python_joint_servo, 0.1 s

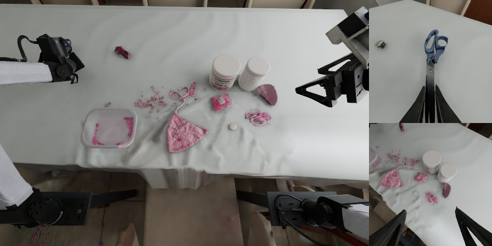R joints 4 73 77 -61 -20 -26, 305 -321 260, 49 38 -78, 60 -80 -1, 88. L joints 2 134 85 10 -25 -22, 583 498 33, 69 46 -55, 58 -82 4, 17. Camera 80 -21 554, 37 1 -93, 0 -100 -1
right.servo_j([0.072, 1.271, 1.344, -1.063, -0.343, -0.454])
right.gripper.move(0.088)
left.servo_j([0.041, 2.334, 1.479, 0.181, -0.443, -0.378])
left.gripper.move(0.017)

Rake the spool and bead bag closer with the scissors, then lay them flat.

left.servo_j([0.024, 2.295, 1.441, 0.172, -0.446, -0.354])
left.gripper.move(0.000)
